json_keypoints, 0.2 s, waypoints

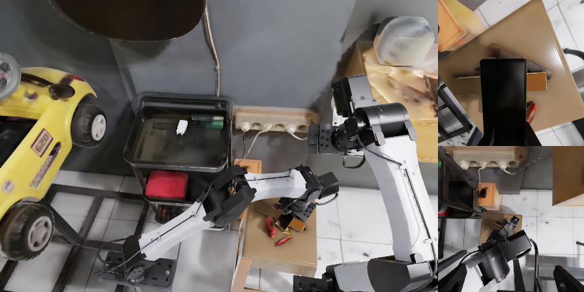R 271 -214 317, 48 1 -88, 3 -100 0, 95. L 265 -173 -49, 16 3 -99, -50 -86 -11, 29. Camera -215 -20 920, 60 11 -79, 13 -99 -3
{"right": {"points": [213.1, -214.7, 422.3, 269.4, -156.3, 316.9, 272.5, -270.9, 317.5]}, "left": {"points": [245.8, -176.8, 69.7, 252.9, -193.9, -51.4, 277.5, -152.1, -46.0]}}

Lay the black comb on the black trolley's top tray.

{"left": {"points": [242.3, -169.8, 99.1, 252.7, -180.4, -21.2, 270.0, -151.3, -17.5]}}
